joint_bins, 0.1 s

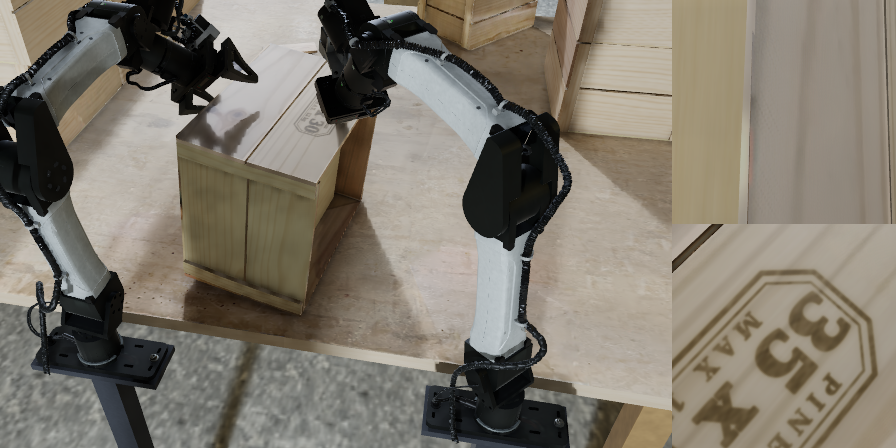R joints 46 98 111 -64 9 10, 318 -17 315, 54 33 -78, 54 -84 2, 3. L joints -7 82 90 -57 36 -26, 340 168 323, 45 -65 -61, -10 -72 69, 94. Camera -586 -181 855, 75 14 -64, 19 -98 0

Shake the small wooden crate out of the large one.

122 117 121 135 125 123 6 118 129 133 130 121 118 254
